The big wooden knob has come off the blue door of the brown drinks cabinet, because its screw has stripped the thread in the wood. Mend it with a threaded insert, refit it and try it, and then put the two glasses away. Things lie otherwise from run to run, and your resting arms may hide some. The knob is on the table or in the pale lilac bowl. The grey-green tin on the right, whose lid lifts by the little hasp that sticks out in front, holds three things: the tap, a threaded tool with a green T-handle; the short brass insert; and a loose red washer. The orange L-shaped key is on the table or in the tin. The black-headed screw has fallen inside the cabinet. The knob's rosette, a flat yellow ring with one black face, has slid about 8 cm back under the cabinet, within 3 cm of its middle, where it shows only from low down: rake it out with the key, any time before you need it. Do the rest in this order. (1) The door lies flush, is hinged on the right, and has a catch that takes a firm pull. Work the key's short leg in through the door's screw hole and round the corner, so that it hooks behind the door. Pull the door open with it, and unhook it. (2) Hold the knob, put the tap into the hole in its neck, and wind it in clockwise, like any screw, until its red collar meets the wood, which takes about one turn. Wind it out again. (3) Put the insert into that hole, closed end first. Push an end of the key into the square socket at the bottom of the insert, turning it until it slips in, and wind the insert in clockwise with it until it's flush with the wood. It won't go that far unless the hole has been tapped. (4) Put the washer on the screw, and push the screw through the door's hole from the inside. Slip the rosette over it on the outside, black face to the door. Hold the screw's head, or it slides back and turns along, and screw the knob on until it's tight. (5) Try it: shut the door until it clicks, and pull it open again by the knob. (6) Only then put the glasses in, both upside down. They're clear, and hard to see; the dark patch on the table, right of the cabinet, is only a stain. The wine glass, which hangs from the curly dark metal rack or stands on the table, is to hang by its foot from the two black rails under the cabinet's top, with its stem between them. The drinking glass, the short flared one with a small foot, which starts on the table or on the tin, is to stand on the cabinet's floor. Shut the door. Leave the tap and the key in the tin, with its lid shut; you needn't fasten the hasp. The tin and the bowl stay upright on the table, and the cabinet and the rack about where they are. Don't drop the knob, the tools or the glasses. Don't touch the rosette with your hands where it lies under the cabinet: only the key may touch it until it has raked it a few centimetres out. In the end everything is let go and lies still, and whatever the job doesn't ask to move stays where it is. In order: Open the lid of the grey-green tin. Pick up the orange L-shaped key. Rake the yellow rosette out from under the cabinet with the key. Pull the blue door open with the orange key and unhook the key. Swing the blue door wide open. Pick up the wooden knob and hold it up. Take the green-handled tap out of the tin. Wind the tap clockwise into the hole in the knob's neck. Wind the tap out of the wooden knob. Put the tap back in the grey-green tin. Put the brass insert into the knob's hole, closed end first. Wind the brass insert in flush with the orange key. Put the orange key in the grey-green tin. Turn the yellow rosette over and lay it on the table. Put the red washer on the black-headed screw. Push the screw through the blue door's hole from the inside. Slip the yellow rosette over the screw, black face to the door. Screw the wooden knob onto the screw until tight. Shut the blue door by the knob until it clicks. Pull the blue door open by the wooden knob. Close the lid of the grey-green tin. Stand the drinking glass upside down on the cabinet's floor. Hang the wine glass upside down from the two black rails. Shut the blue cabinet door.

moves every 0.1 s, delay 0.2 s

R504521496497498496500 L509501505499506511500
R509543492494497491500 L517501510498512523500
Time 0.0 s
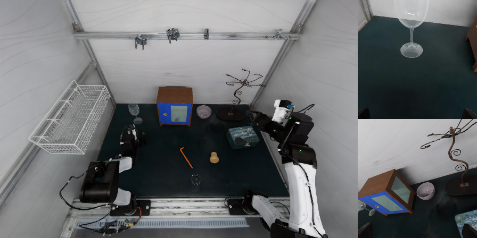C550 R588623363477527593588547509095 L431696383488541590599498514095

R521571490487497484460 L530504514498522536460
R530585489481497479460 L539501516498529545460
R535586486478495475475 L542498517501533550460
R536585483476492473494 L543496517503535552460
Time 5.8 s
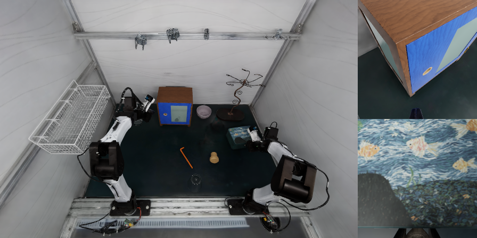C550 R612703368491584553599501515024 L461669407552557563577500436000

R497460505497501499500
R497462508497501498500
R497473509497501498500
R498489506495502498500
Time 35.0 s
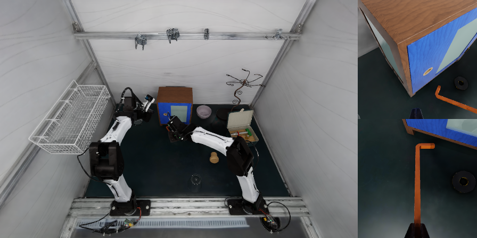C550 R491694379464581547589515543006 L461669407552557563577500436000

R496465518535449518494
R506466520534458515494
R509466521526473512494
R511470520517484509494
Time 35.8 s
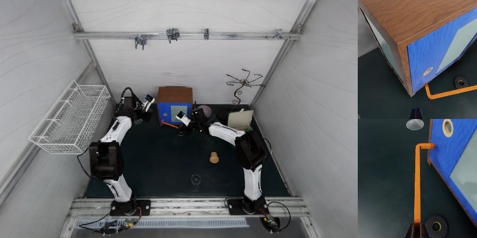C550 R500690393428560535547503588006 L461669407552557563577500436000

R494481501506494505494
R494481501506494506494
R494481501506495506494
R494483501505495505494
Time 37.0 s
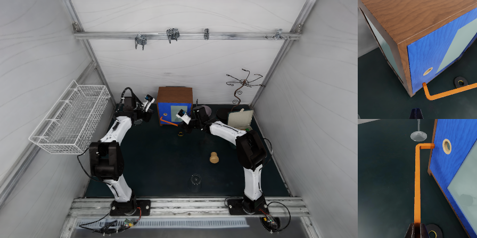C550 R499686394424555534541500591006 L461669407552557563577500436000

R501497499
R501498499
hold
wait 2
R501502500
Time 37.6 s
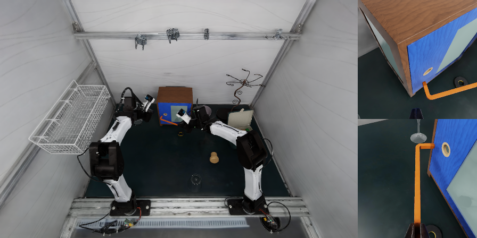C550 R499685394423554535541500591006 L461669407552557563577500436000

hold
hold
hold
hold
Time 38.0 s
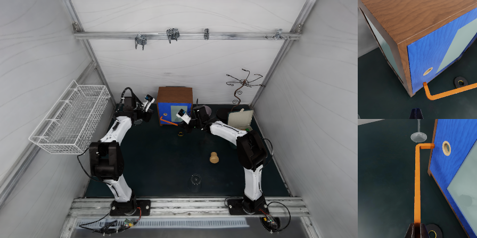C550 R499685394424555534541500591006 L461669407552557563577500436000

R504498503
R508497504
R508497504
R506498502
R501498500
R499498498
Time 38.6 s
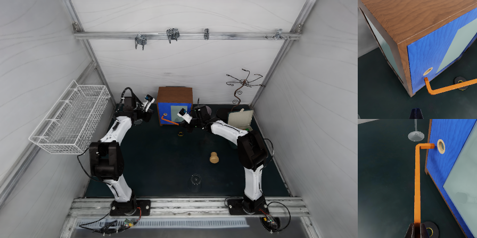C550 R501685395424555535543500591006 L461669407552557563577500436000

R499499498
R499499498
R499499498
R499499498
R499499499
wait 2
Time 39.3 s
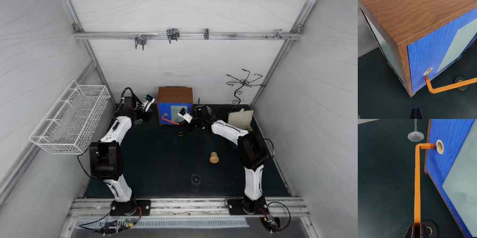C550 R502684395424555535542500591006 L461669407552557563577500436000

hold
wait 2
R503500503 L504489505498495501500
R506500505500502500494 L507477510497490502500
R508501506 L511453521501482502500
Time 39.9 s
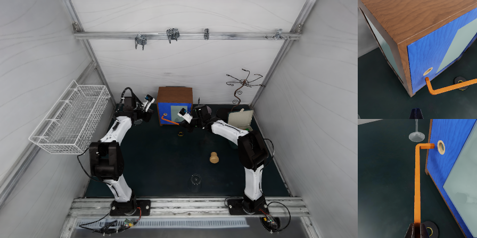C550 R501684395424555535541500591006 L461669407552557564577500437000

R509502507500503500494 L517438527504476500500
R506502505 L520447538506471496500
R503502503 L519462548507468492500
R502507505499500500494 L512505541501475493500
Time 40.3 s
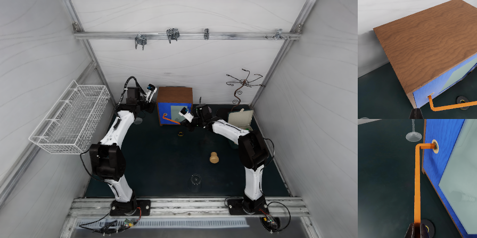C550 R503684396424554536543500590006 L466649413542551575585506448000

R503513508497500499494 L507535532498483494500
R504511512 L499538517497489497500
R504512513 L497527510498493498500
R505508516500501500494 L497512508500495499500
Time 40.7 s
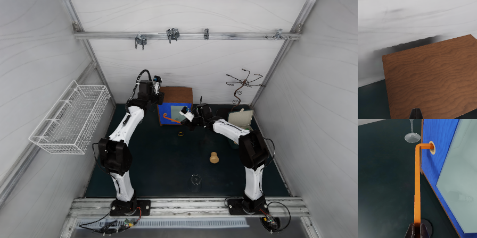C550 R504683397424554536543500590006 L473647422531547583593502464000

R505503516 L498506508501496499500
R505504515 L499507507
R504504514502502500494 L499508506
R504505514503503500494 L500509505
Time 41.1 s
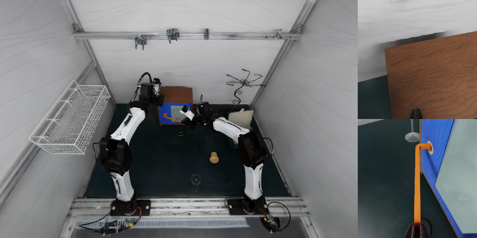C550 R505683399424555534542502591006 L472649423528547584595501468000

R504505514503503500494 L500509505
R504505514503503501494 L500510505
R504505514503503500494 L501510503
R504505514503503500494 L501508502
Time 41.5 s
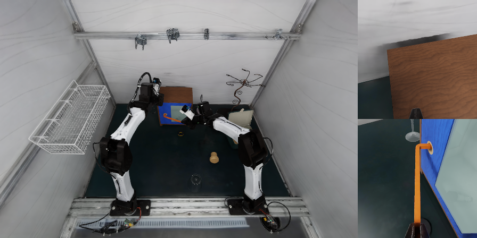C550 R505682399424555533541502591006 L472649424526546585595501470000

R503504511502503500494 L501503500
R500503505 L502499500
R497502500 L502498499
R497502498 L501498499
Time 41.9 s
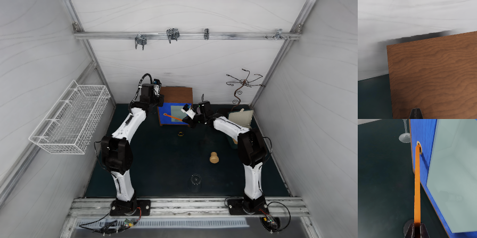C550 R507683402424554537544500590006 L472652425526548584596501471000

R497502498
R497502498
R498502498
R498502498
R499502498
R500502499
R500502499
R500502499
R500502499
R500502499
R500502499
R500502499
R500502499
R500502499
R500498498503514503494 L500503500501500500490
R499495496506528505494 L500507501
R497494489505536504494 L500511501
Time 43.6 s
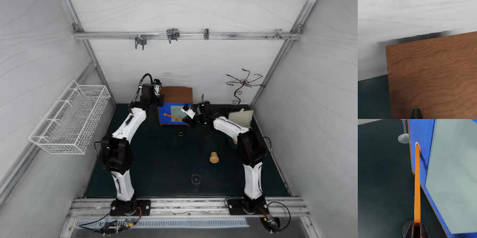C550 R506683403424554538545500589006 L472652425526547584596501470000

R498488488503540503494 L500511501
R496493490501540501494 L500510501
R496499491499540500494 L499514499
R496500491499539499494 L499513497
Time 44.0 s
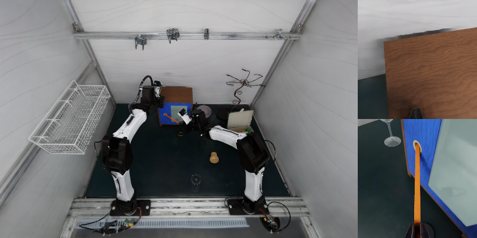C550 R501685397437552558567499575006 L472655425526547585596501470000

R496500490499539499494 L499513497497500501500
R493501491499537499494 L499513497496501501500
R492503491499536498494 L499514496495501501500
R487503492499529499494 L499513496495500501500
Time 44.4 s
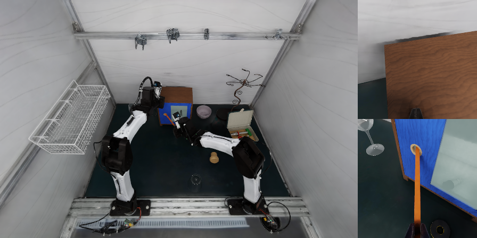C550 R493684391458552575587499550006 L472655426526543586596501470000

R482503491499521500494 L500513496495500501500
R491503494499513499494 L499513496496500501500
R499502495499507499494 L498513497496500501500
R504501495499503499494 L499513497496500501500
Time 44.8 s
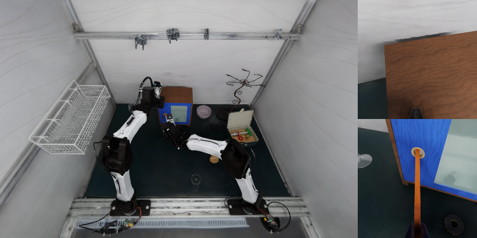C550 R484685389478551583597500526006 L472655426526543586596501470000

R505500497 L500513497495500501500
R506496492501499499494 L500513496495500501500
R507492488502496500494 L499512497495500501500
R509491486502494500494 L499511497496500501500
